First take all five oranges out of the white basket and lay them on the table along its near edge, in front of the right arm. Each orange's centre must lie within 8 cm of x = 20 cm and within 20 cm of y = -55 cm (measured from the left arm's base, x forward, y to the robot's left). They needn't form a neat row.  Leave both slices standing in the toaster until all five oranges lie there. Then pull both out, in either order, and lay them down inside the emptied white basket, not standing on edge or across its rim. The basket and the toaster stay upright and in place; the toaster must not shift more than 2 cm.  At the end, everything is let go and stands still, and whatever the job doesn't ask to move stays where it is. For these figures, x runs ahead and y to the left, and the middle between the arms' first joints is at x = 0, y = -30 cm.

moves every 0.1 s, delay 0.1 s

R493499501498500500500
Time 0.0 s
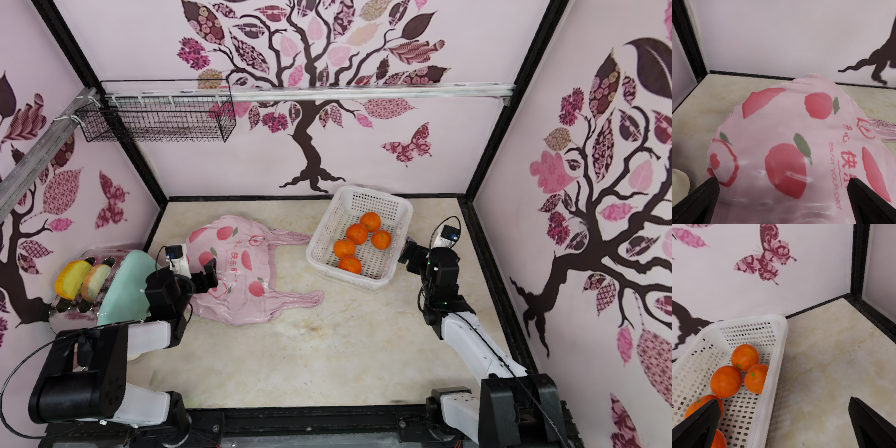C550 R561676380505532595595528485095 L403694378498535594600493504094

R487498501496500501500
R469496503487499502500
R456490507481500503500
R447487508471500505500
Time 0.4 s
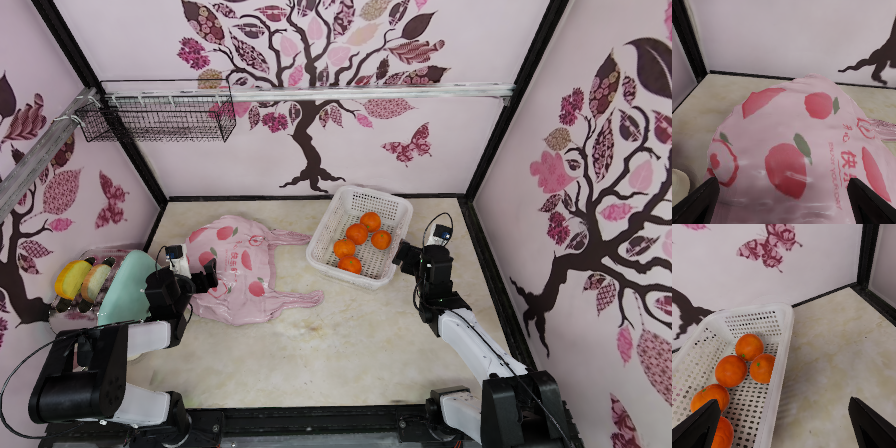C550 R552675381501541591595528487095 L403694378498535594600493504094

R446495502463502505500
R451506495455503504500
R453515488451502503500
R456520483450502502500
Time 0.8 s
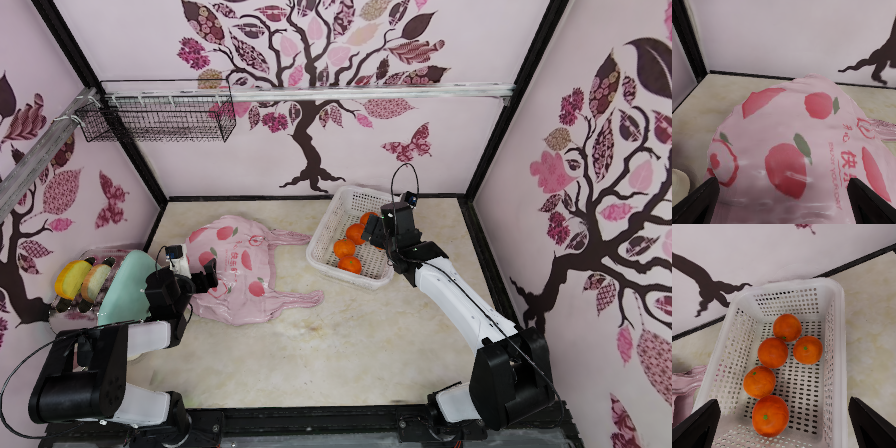C550 R531668389494567574594530480095 L403694378498535594600493504094

R455521478450501503500
R456523475454500503500
R458524473458500502500
R469528471465500501500
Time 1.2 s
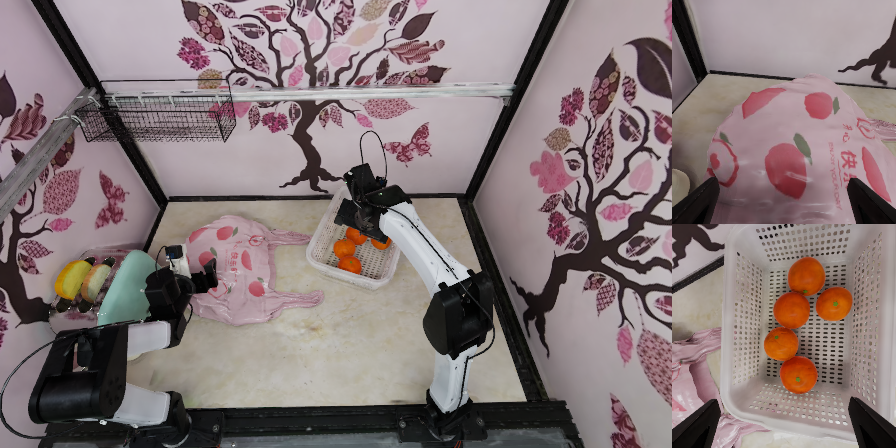C550 R515672391489590542592525471095 L403694378498535594600493504094

R478529472471500500500
R491526473478500499500
R497518480485500499500
R499509485491500499500
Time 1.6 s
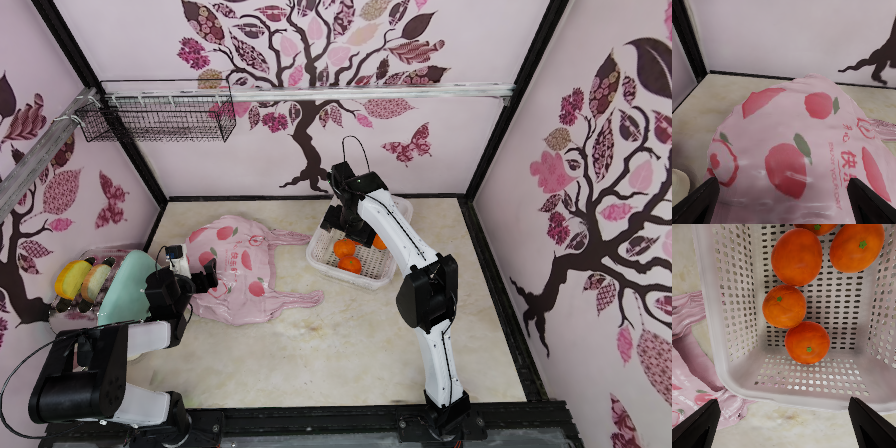C550 R509680386489597521592518466095 L403694378498535594600493504094

R499504490494500499500
R499503493496500499500
R499502494496500499500
R499502495497500499500
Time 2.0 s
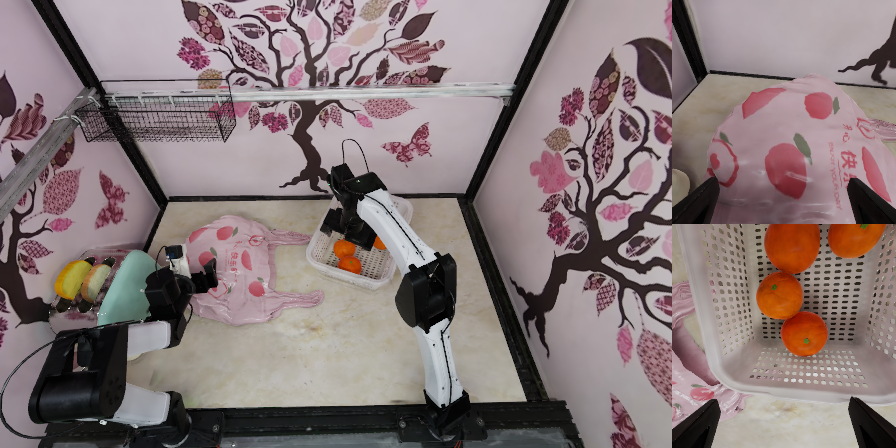C550 R509680385488597519592518466095 L403694378498535594600493504094

R500502495497500498500
R500503495497500498500
R500502495497500498500
R500502496497500498500
R500502496
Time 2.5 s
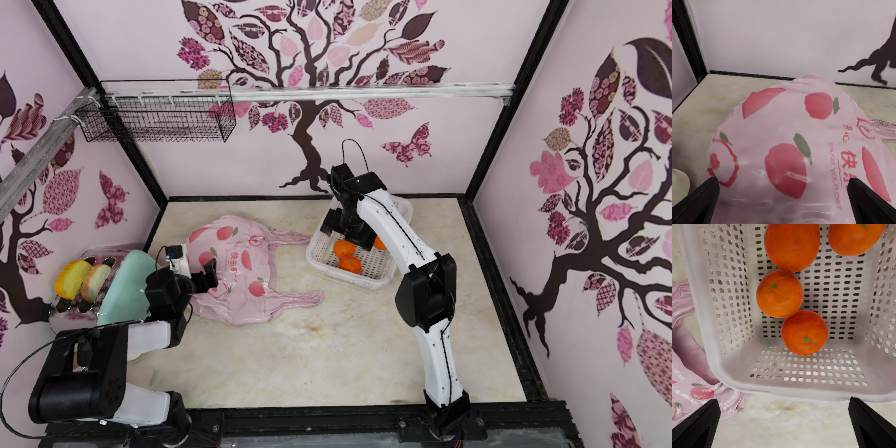C550 R509680384488598518592518466095 L403694378498535594600493504094

R500503496
R500503495
R500502496
R500503495
R500502495
R500503495
R500503495
R500503495
R500503495
R500503495
R500503495
R500503495
R500502496
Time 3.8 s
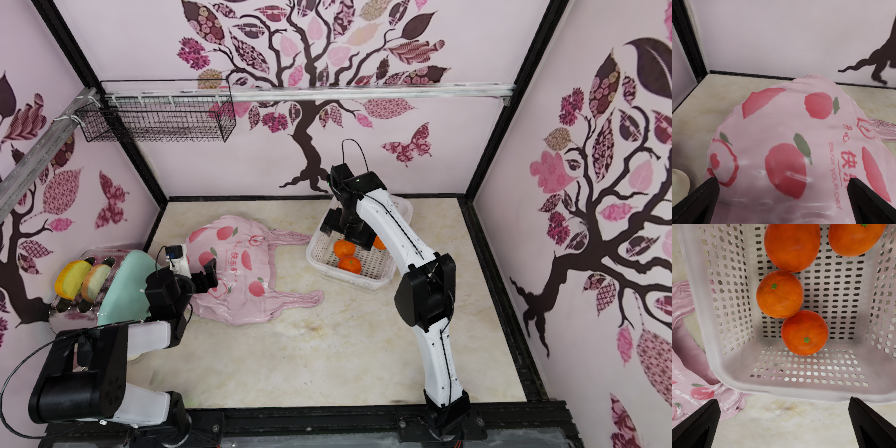C550 R509681384488598518592517465095 L403694378498535594600493504094

R500501497
hold
hold
hold
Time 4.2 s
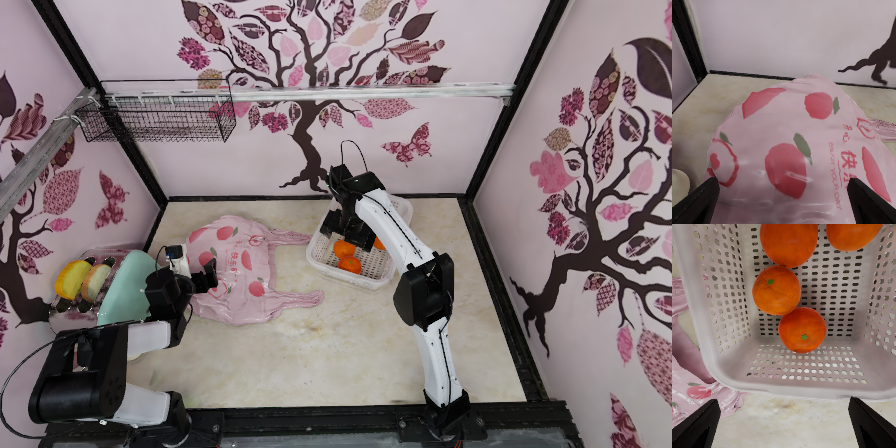C550 R509681384489598516592516465095 L403694378498535594600493504094

hold
R501506501
R502513502499500499500
R506534504493500496500
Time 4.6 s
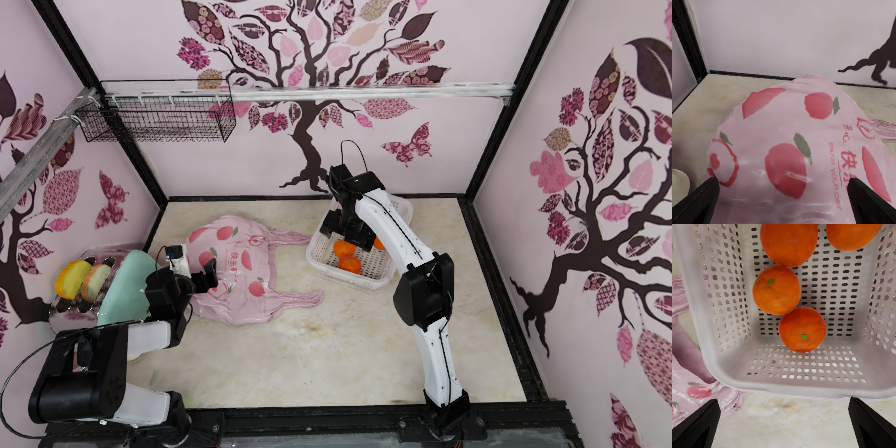C550 R509682383489598516592516465095 L403694378498535594600493504094

R509550506489500494500
R511567508486500492500
R511572508485499492500
R511563506491499495500
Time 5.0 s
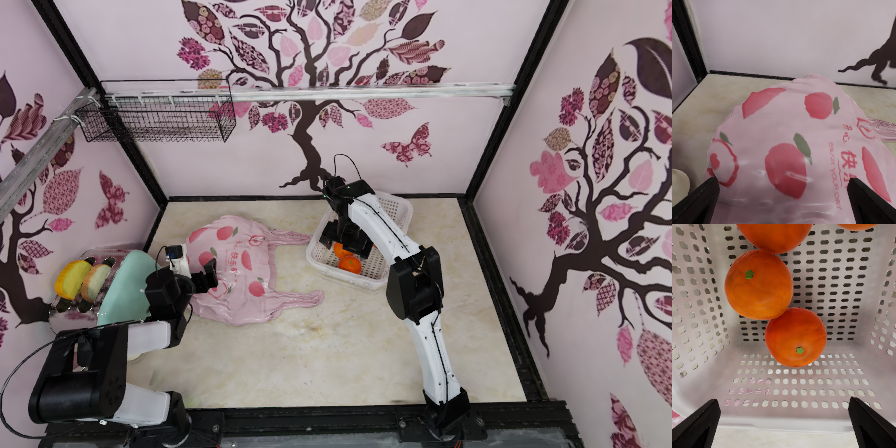C550 R509700384496600502593504464095 L403694378498535594600493504094

R510553505496500498500
R507539504
R504532507503499501500
R503522509504499501500
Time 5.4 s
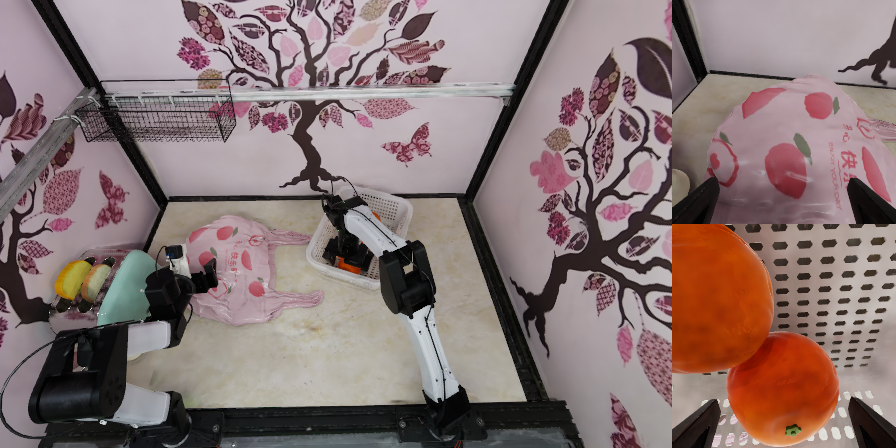C550 R511716383500600496593499463095 L403694378498535594600493504094

R503516507503499501500
R504510506502499501460
R505507503501500500460
R506506501500500500460
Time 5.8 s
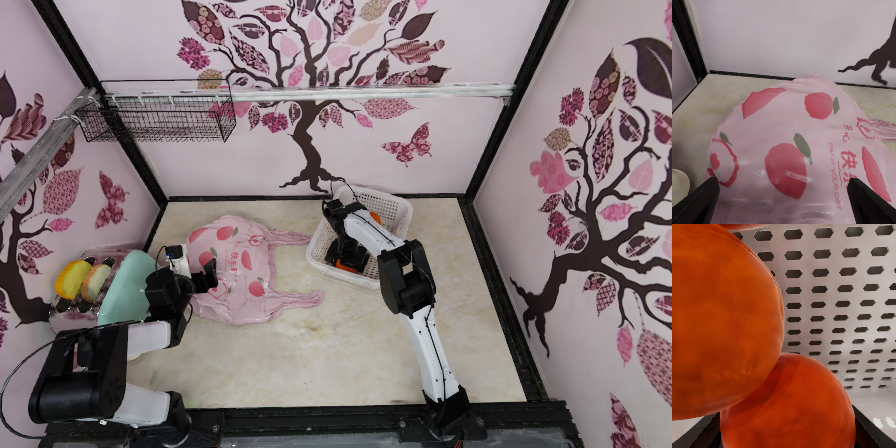C550 R510718385498600500593502464071 L403694378498535594600493504094

R507506499499500499460
R507505499499500499460
R507505499499500499460
R507497499
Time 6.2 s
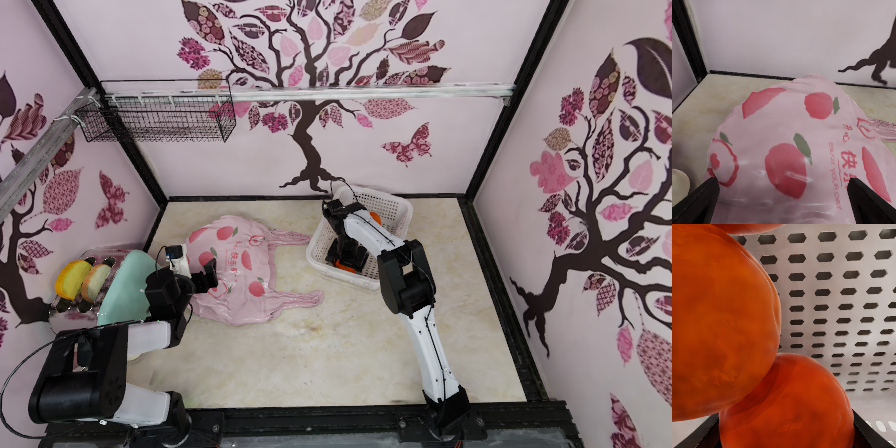C550 R510718386498600500593502464071 L403694378498535594600493504094

R507489499
R507466498
R507443497500499499490
R508426486502490500490
R511420471504481501490
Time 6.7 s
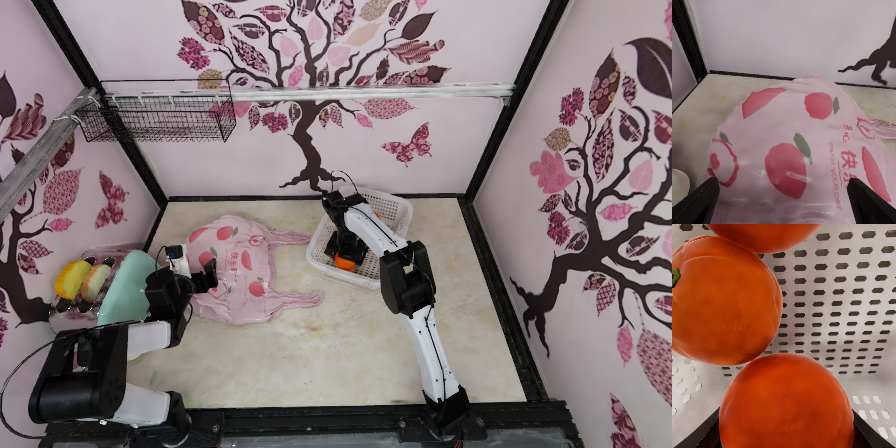C550 R509706388496600503594505465071 L403694378498535594600493504094

R515429446502471499490
R513434432502464499490
R510457419498457497490
R508480415495452495490
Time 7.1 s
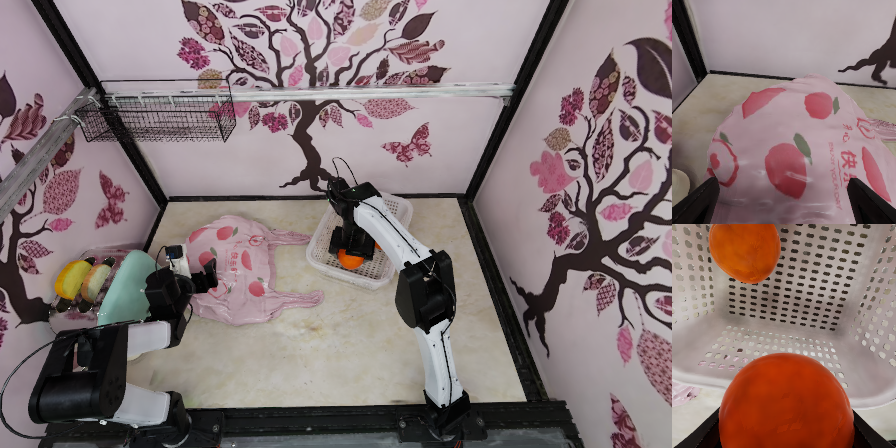C550 R512686370495600504600506494071 L403694378498535594600493504094

R509511418495451495490
R509530424497451496490
R506549446501454500490
R500560468504457503490
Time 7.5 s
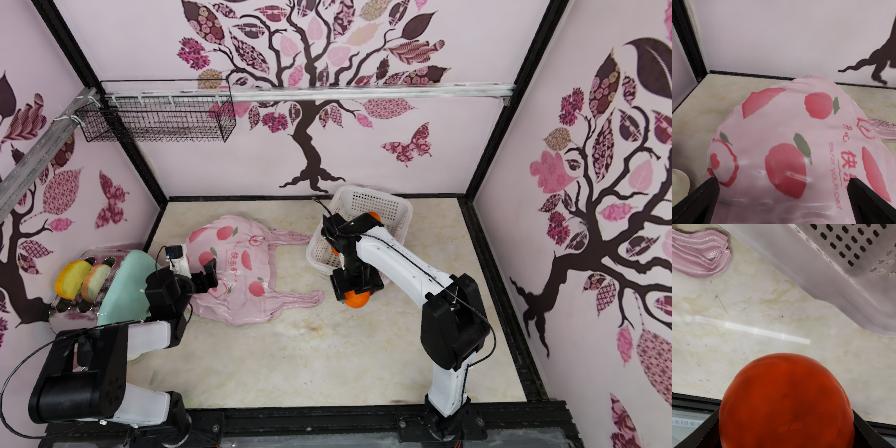C550 R516694341503600492592501540071 L403694378498535594600493504094

R496562492506466505490
R493560504507474506490
R491547511507483507490
R492541511506490505490
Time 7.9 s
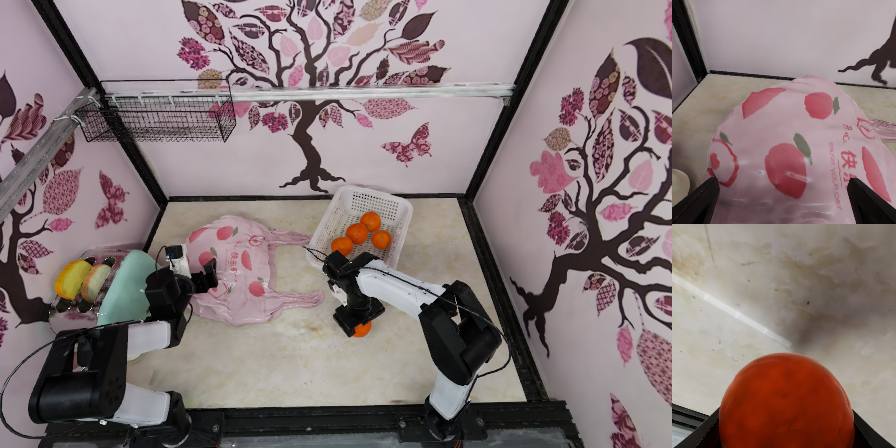C550 R516713337502600493577503563071 L403694378498535594600493504094

R494530509505494504490
R496521506504496503490
R498512503503497502520
R499507502502498502520
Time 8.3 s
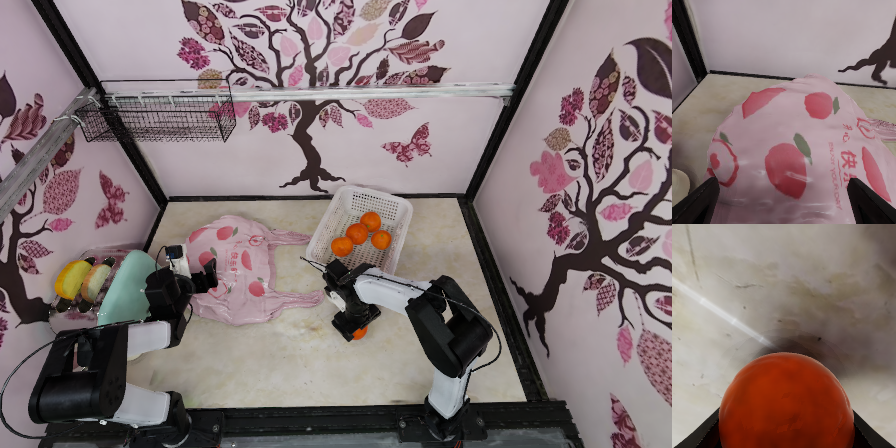C550 R515720339500600496575503566072 L403694378498535594600493504094

R501506500501498501518
R502505497
R504505496
R504505495
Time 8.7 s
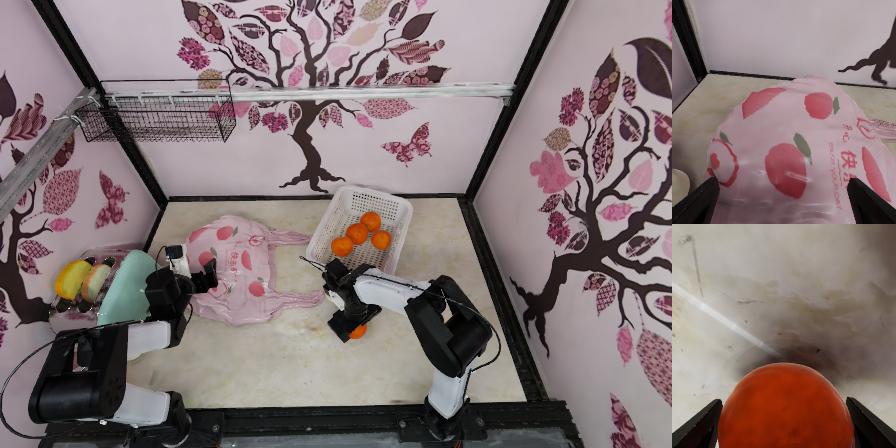C550 R514720340498600498575502566089 L403694378498535594600493504094

R504498495
R505490495
R505468496498500500500
R504446498499503501500
R503425510502516504500
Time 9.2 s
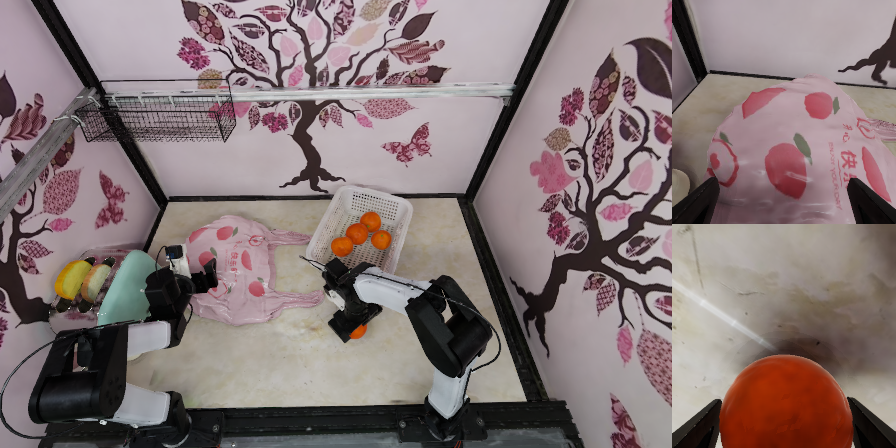C550 R513715340499600497575503566089 L403694378498535594600493504094

R507417517502528506500
R513430526500538507500
R518446533498544507500
R518466537496546507500
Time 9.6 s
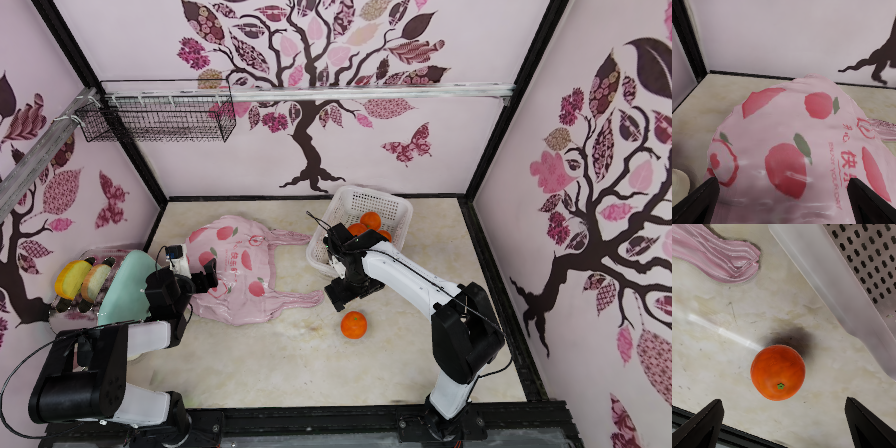C550 R513690352491599507591506541089 L403694378498535594600493504094

R514481541496547508500
R511493544496547509500
R510497547498547509500
R509496552500548510500
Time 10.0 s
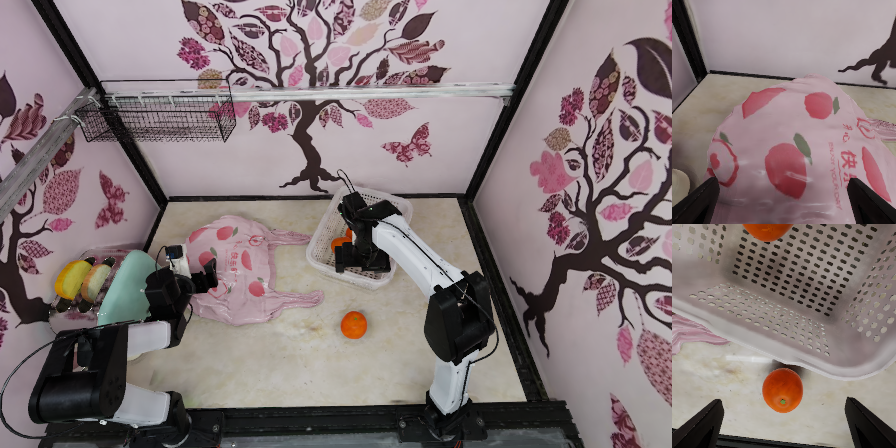C550 R517686368488599511599513496089 L403694378498535594600493504094

R508496555501548511500
R508497558502549511500
R509498560503549511500
R510503562502547510500
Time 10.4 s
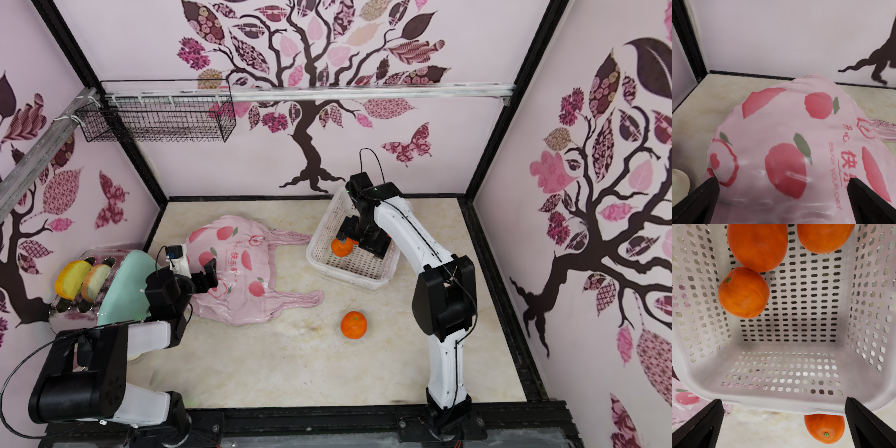C550 R518685387486597520585522452089 L403694378498535594600493504094

R511507564502546509500
R511515556501539507500
R512522544500533505500
R511521525499523503500
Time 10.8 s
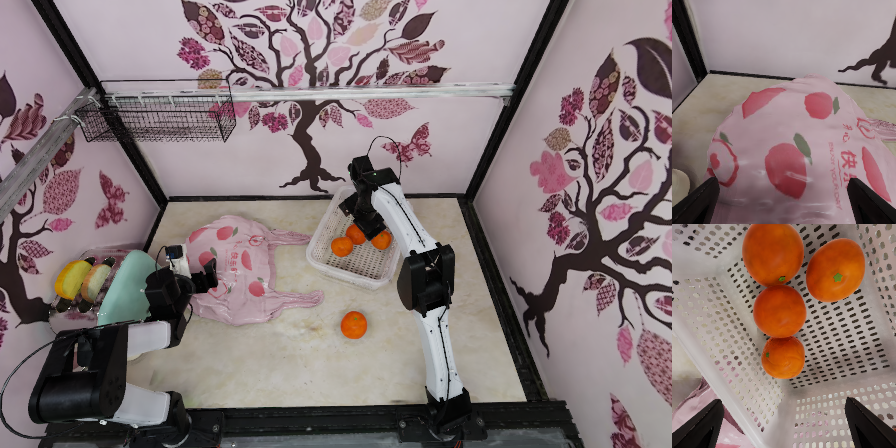C550 R519690407487595528558531425089 L403694378498535594600493504094

R509516514499516502500
R508507508501510501500
R508501508502506500500
R508501507502504499500
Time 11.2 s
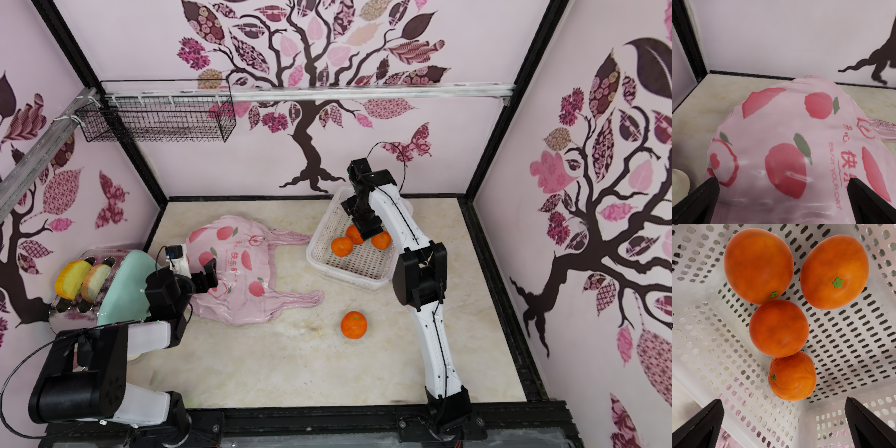C550 R519693409488595528549530418089 L403694378498535594600493504094

R508502505501503499500
R508502505501503499500
R508502505
R508502505
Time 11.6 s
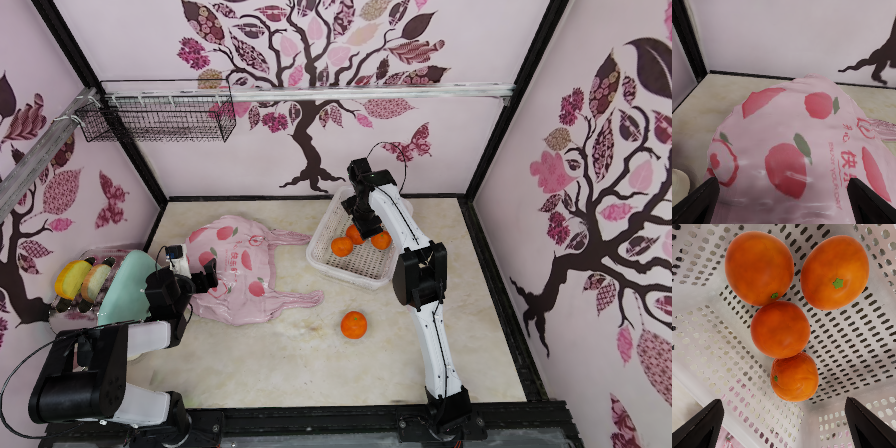C550 R519693409488595528548530417089 L403694378498535594600493504094

R508502505
R508502505
R507502505
R505502504
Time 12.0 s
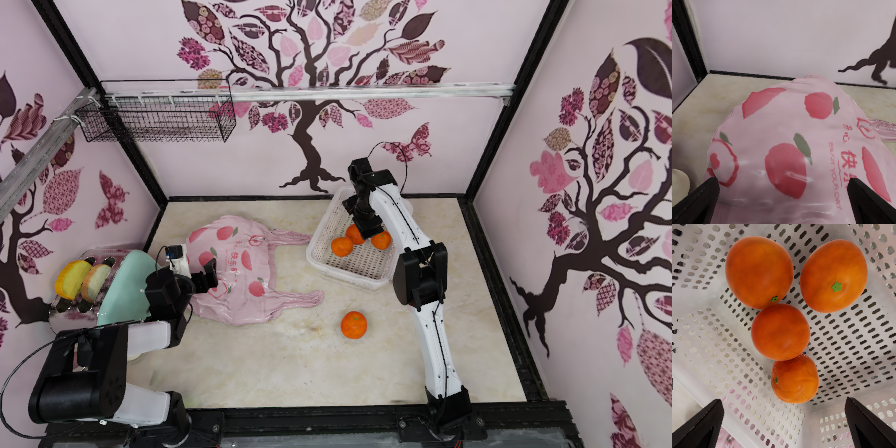C550 R520693410489595529547530417089 L403694378498535594600493504094

R503502502
hold
hold
hold
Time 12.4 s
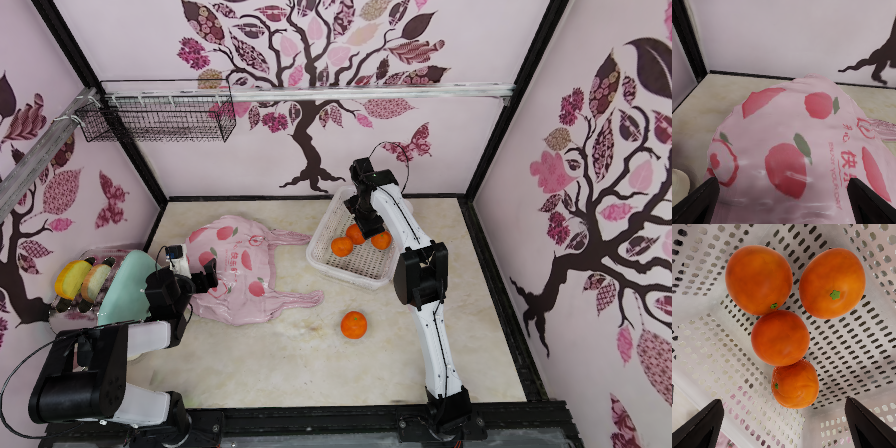C550 R521694410490595529547530417089 L403694378498535594600493504094

R500507503
R500514506
R499532512
R498550517
R497559519
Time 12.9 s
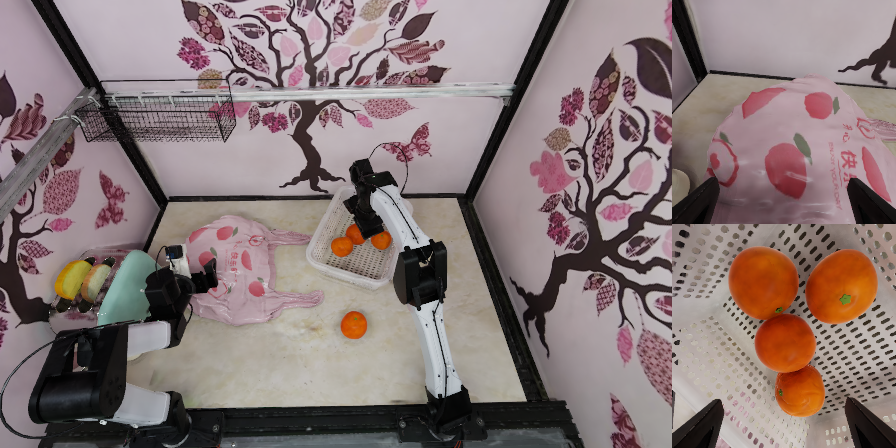C550 R521700413490595530546531417089 L403694378498535594600493504094

R496558519
R496545516
R495533515
R496521511
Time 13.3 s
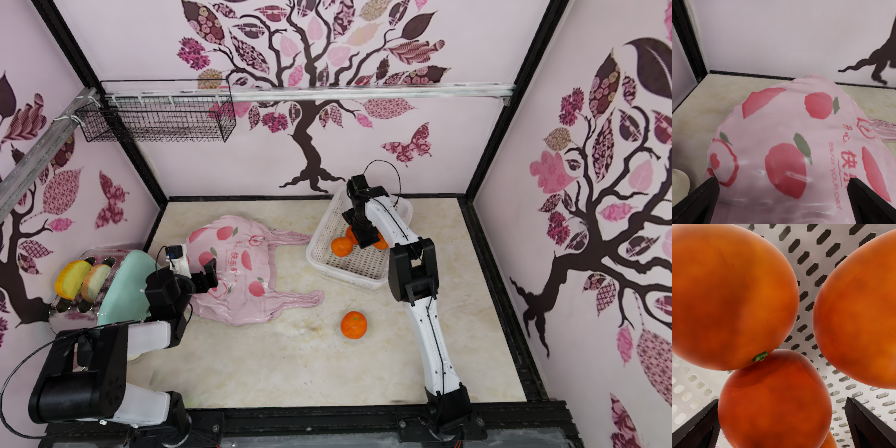C550 R520717417491596528546529416090 L403694378498535594600493504094

R497515508
R498508505501499500460
R499505502500499500460
R499503501500499500460
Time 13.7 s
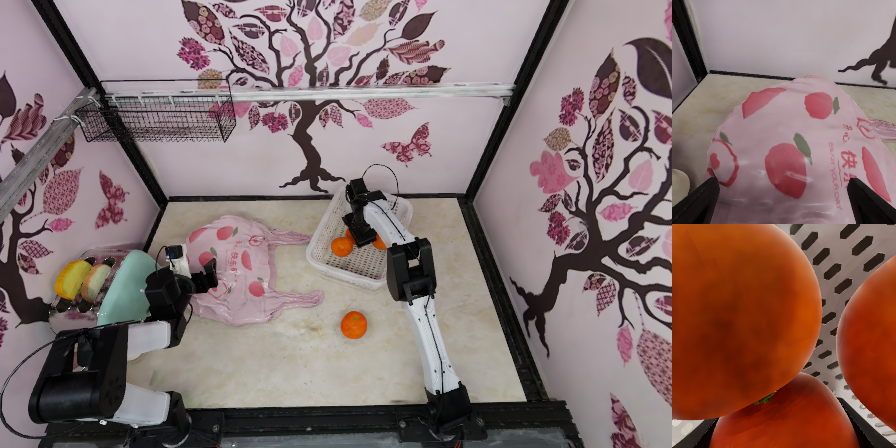C550 R519720419490595529546530416070 L403694378498535594600493504094

R499502500500499500460
R499502500500499500460
R499502501500499500460
R500494499
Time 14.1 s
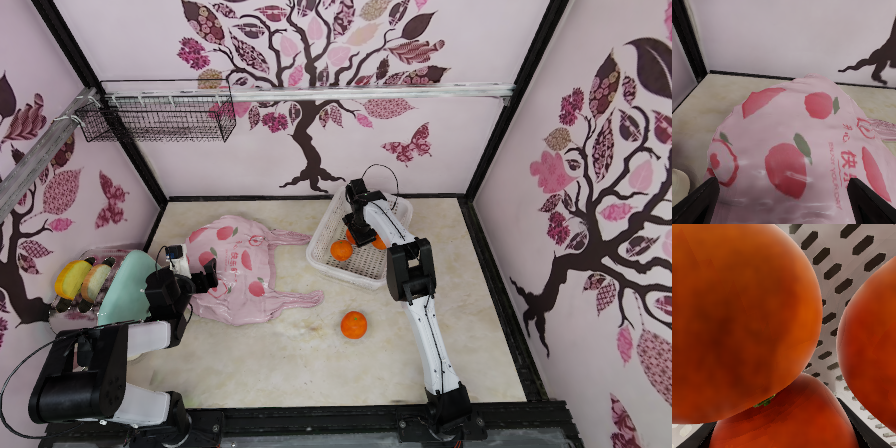C550 R519720419490595529546530416069 L403694378498535594600493504094

R500486498
R501463494
R502442490502499501490
R504424476501497501490
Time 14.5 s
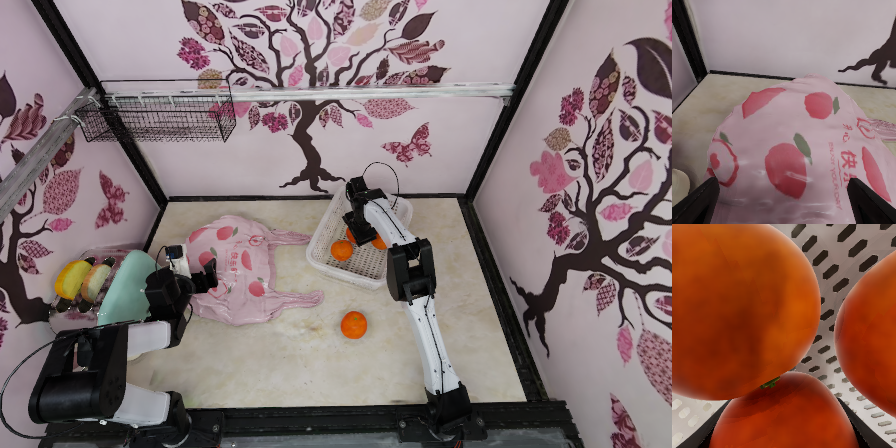C550 R519715419490595530546531417069 L403694378498535594600493504094

R507413461500496500490
R509412441500494500490
R509421426500492500490
R510448412499491500490
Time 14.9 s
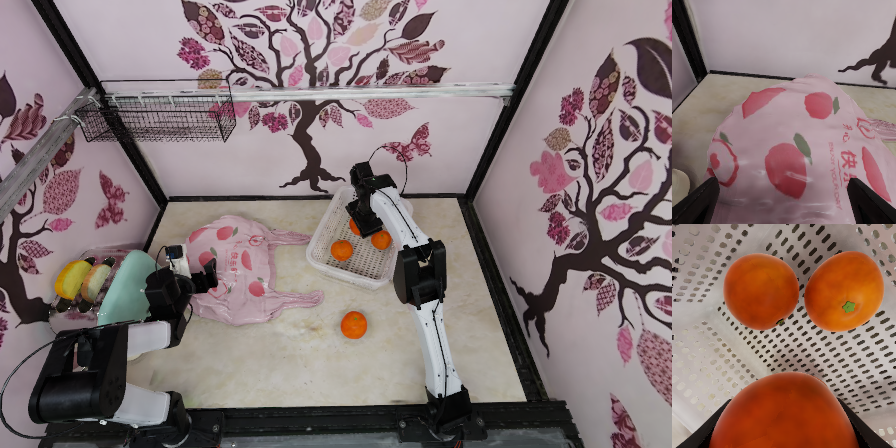C550 R523694405490596528547529417069 L403694378498535594600493504094

R506467412501489501490
R501483412502488502490
R498487417504487503490
R498487420506487504490
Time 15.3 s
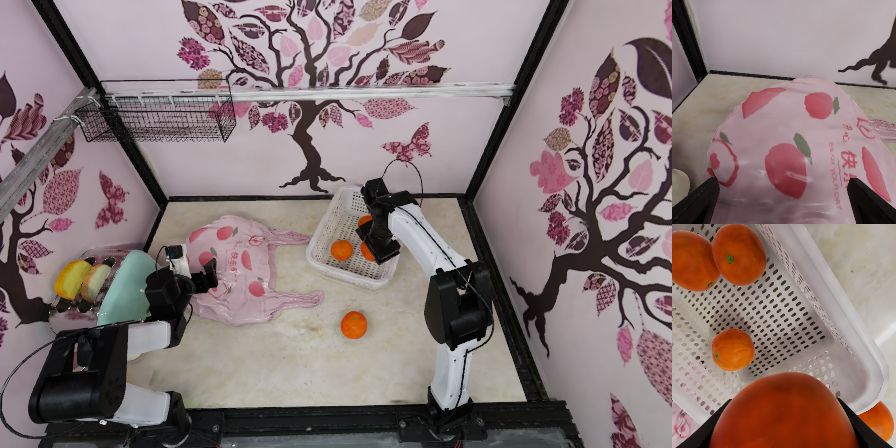C550 R529688375490597523554524420069 L403694378498535594600493504094

R499486420506487504490
R500491418505487504490
R501496416504488503490
R502515420502489503490
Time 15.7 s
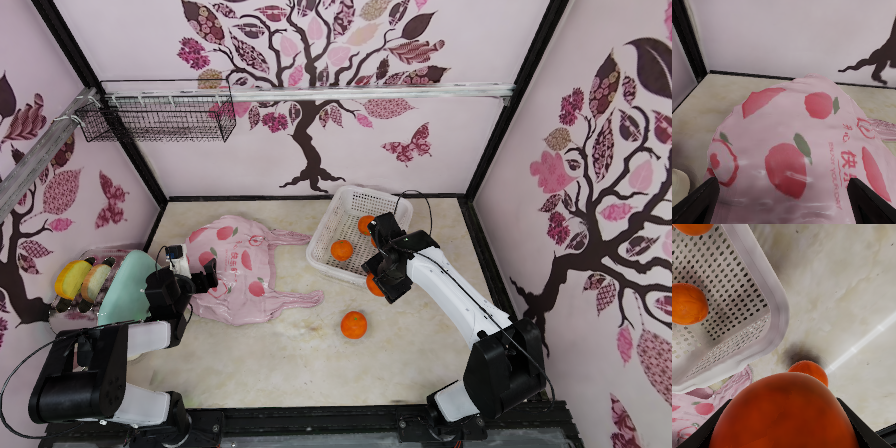C550 R530686348486596526563529427069 L403694378498535594600493504094

R503530426501490502490
R503552444500493501490
R501564462501494502490
R498563483502497502490
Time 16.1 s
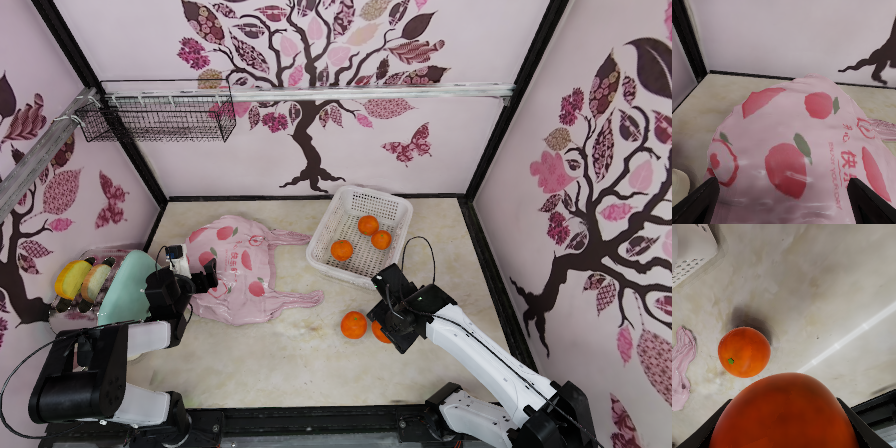C550 R533702325485597521570526433069 L403694378498535594600493504094

R494557498505498504490
R490541508507498505490
R489532511507498505490
R489520511507498505490
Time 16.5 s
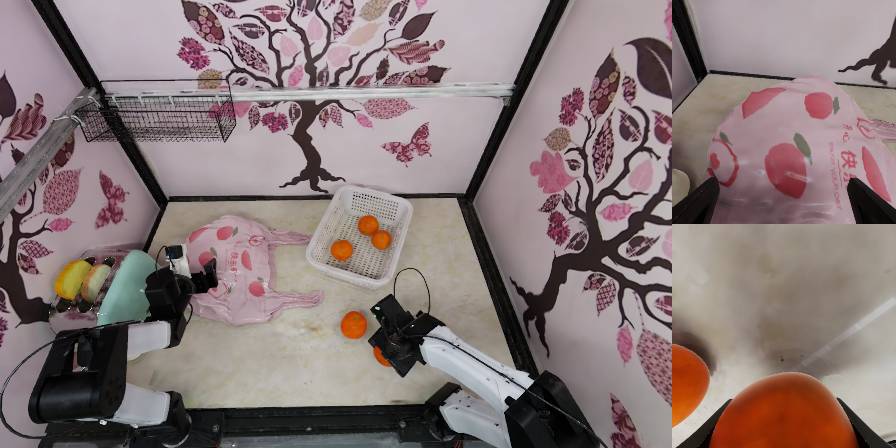C550 R535720322485597520571524433069 L403694378498535594600493504094

R490513509506498505490
R492506506505498504521
R493503504504498503521
R495503502503498503519
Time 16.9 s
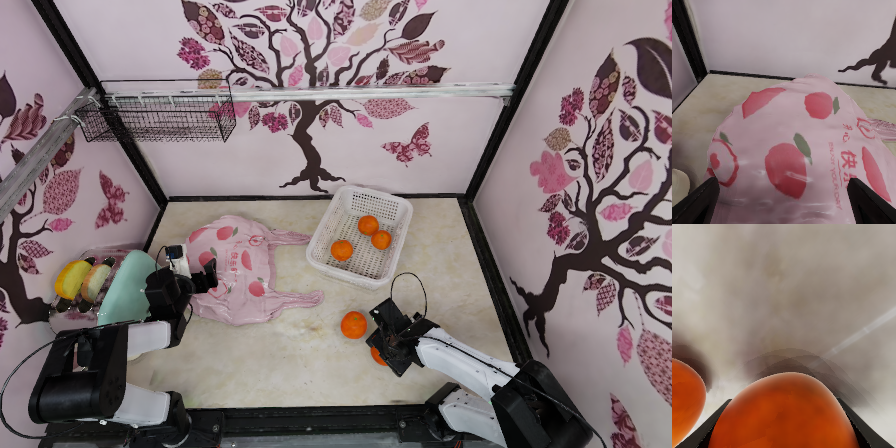C550 R532722325482595524570529435088 L403694378498535594600493504094

R498504498
R498504498
R498504498
R499496497
R500487496
R502462493502496501500
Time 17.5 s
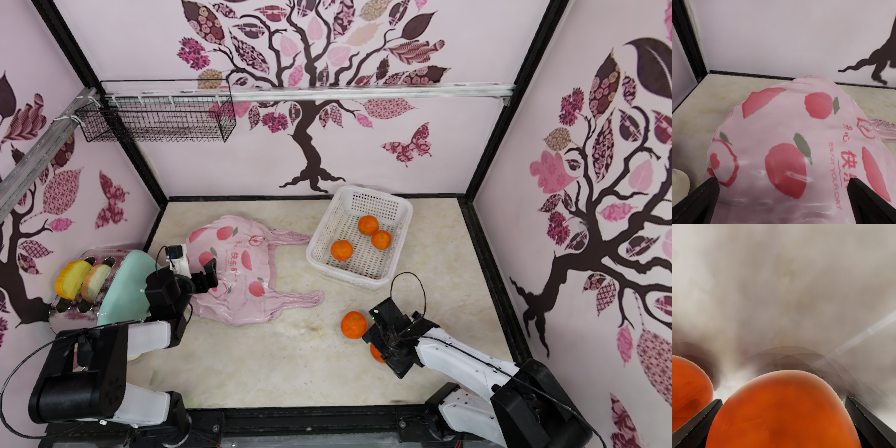C550 R532722325482595524570530435089 L403694378498535594600493504094

R504439491503493500500
R504420499507484499500
R508418502507476495500
R509436518508468491500
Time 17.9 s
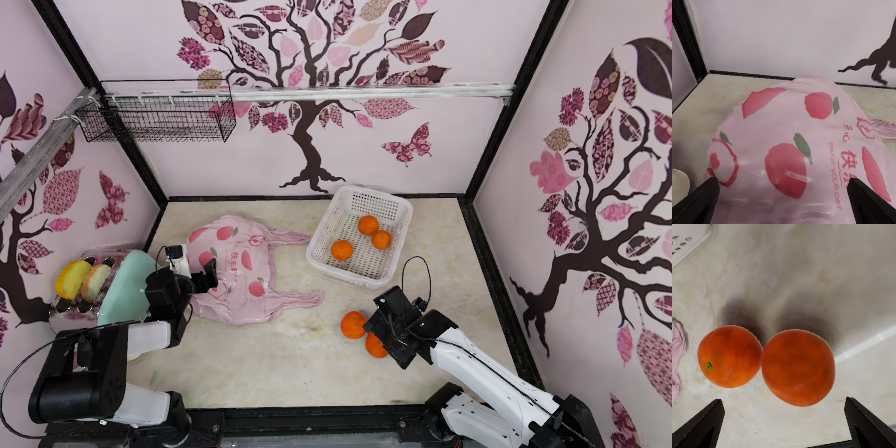C550 R531698329476591533574539445089 L403694378498535594600493504094

R505450533509462490500
R497471551511454490500
R489484564514448491500
R483491573518445494500
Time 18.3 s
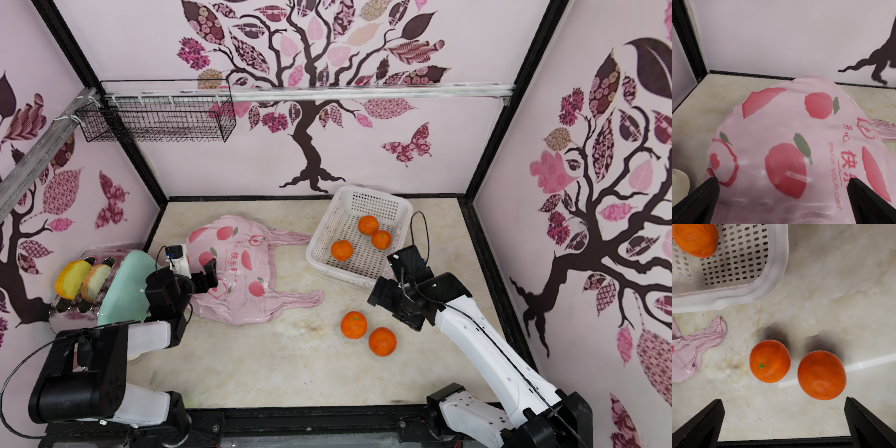C550 R533687345476592530591532474089 L403694378498535594600493504094

R478488580524443497500
R474485587527443499500
R472486590528443499500
R470493587526447500500
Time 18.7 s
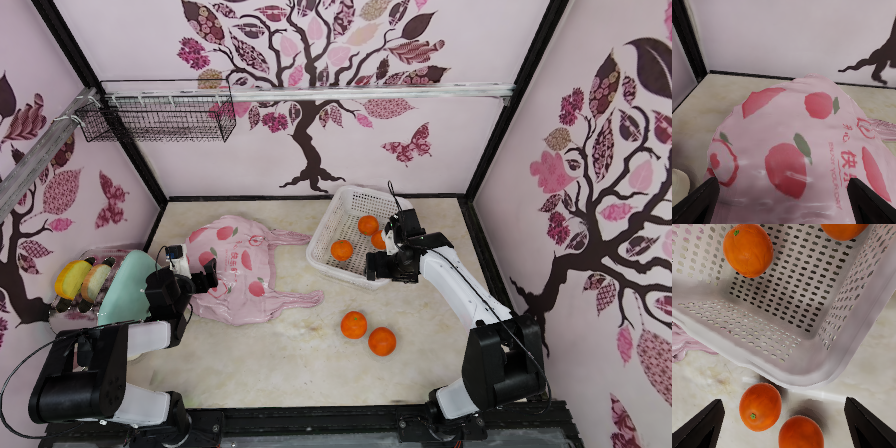C550 R530689372465589530593528524089 L403694378498535594600493504094

R468501582524450500500
R468510562520459501500
R469515545516467501500
R475511524512476502500
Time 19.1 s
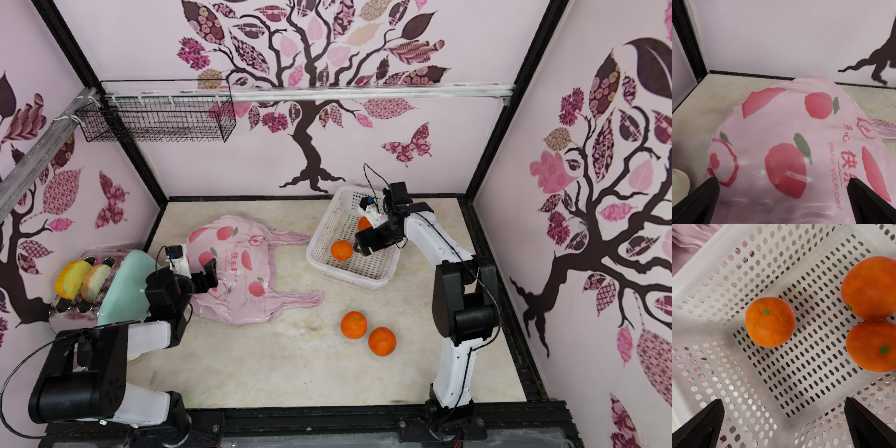C550 R523696395456586527577520561089 L403694378498535594600493504094

R479504515510483503500
R483495508508488504500
R485490505507491505500
R486489503505493505500
